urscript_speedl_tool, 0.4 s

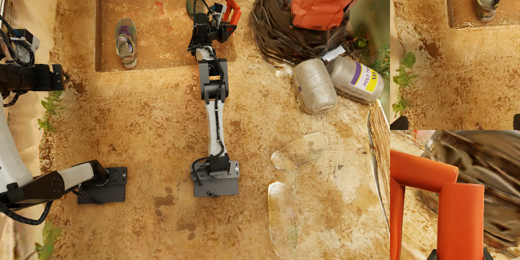R 189 751 680, 86 9 51, 50 -41 -76, 36. L -408 541 292, -2 88 48, 100 0 4, 94. Camera 853, 3 97 25, 100 -3 0

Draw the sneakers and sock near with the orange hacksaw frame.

speedl(in_tool([-0.009, 0.001, -0.032, 0.26, 0.08, -0.01]), a=5) # right
rq_move(255) # right
speedl(in_tool([0.000, 0.000, 0.000, 0.00, 0.00, 0.00]), a=5) # left
rq_move(0) # left
